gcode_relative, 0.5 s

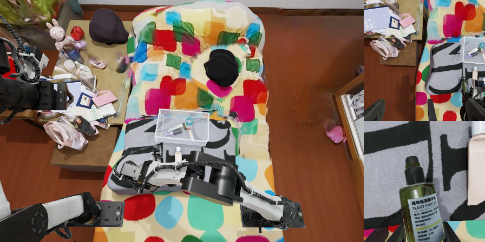R 166 113 86, 33 1 -94, -7 -100 -3, 41. L 273 357 493, 48 0 -88, 1 -100 1, 94. Camera -32 7 964, 45 0 -89, 0 -100 1

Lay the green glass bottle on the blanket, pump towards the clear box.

T1 G91 G1 X-4.5 Y3.9 Z-27.6 A0.5 B-1.4 C-2.3 S34.6
